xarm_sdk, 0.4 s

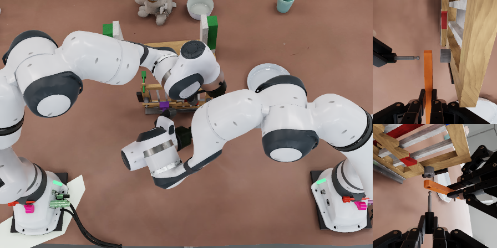R 221 -76 85, 54 -76 -36, 2 -42 91, 15. L 295 -136 111, 1 -34 -94, 100 4 0, 12. Camera -298 -1 1232, 41 1 -91, -1 -100 -1
right.set_servo_cartesian([220.9, -76.5, 84.6, 111.7, -12.4, 30.6])
right.set_gripper_position(139)
left.set_servo_cartesian([294.6, -135.8, 110.7, -179.8, 20.0, 92.6])
left.set_gripper_position(112)

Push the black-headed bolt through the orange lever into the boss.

right.set_servo_cartesian([226.2, -75.9, 84.5, 111.6, -12.4, 30.6])
right.set_gripper_position(5)
left.set_servo_cartesian([299.9, -134.6, 112.8, -179.9, 20.1, 92.6])
left.set_gripper_position(0)
